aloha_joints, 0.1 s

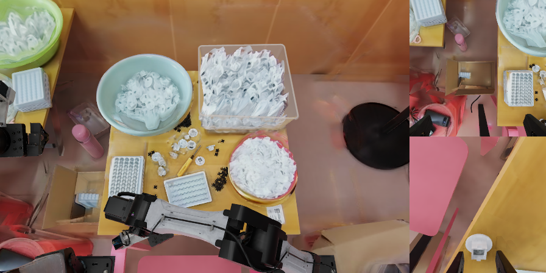R joints 74 125 95 -61 0 -43, 117 83 28, 0 -2 -100, 90 44 -1, 34. L joints 14 78 98 -85 6 11, 274 360 308, 45 0 -90, 2 -100 1, 95. Camera 8 -32 927, 40 -2 -92, 0 -100 2
[0.244, 1.354, 1.710, -1.476, 0.111, 0.190, 1.00, 1.284, 2.188, 1.666, -1.072, 0.007, -0.750, 0.36]

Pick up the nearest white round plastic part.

[0.244, 1.354, 1.710, -1.476, 0.111, 0.190, 1.00, 1.283, 2.188, 1.633, -1.033, 0.008, -0.747, 0.35]
